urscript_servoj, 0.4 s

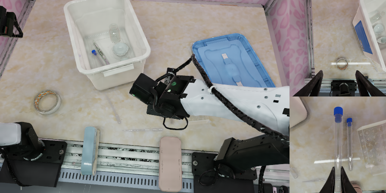R joints 63 81 46 -44 19 66, 167 -103 69, 36 1 -93, -9 -100 -4, 13. L joints 13 77 88 -82 5 11, 266 348 268, 34 -1 -94, 0 -100 1, 70. Camera -100 -60 700, 43 3 -90, 8 -100 0
servoj([1.0946, 1.4114, 0.8003, -0.7662, 0.3245, 1.1581]) # right
rq_move(220) # right
servoj([0.2242, 1.3356, 1.5399, -1.4371, 0.0791, 0.1976]) # left
rq_move(67) # left

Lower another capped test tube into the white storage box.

servoj([1.0130, 1.4215, 1.1892, -1.1789, 0.3331, 0.9862]) # right
rq_move(255) # right
rq_move(66) # left
